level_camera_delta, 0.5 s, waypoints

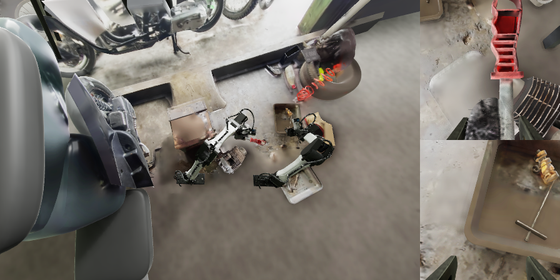R 687 1074 342, -8 82 57, 98 -4 19, 65. L 253 932 240, 60 78 -19, -22 -6 -97, 50. Camera 1244, 0 98 22, 100 1 0

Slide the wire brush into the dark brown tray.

R355357407503422503501 L500500500500500500458
